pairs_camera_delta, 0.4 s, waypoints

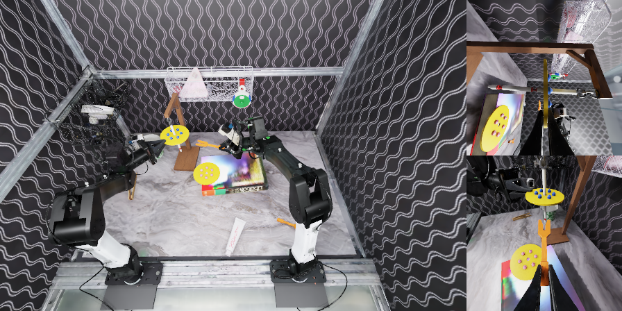R -47 -35 842, -87 7 50, 28 -75 60, 12. L -297 -55 841, 69 -56 46, -2 -65 -76, 5. Camera 867, -1 -63 -78

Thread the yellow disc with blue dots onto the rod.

R: position x=-42 y=-9 z=+7 rotation rx=-0.3 ry=+0.3 rz=-0.3 grip=-12 | L: position x=-1 y=+0 z=-2 rotation rx=+0.9 ry=+0.2 rz=+0.1 grip=-5
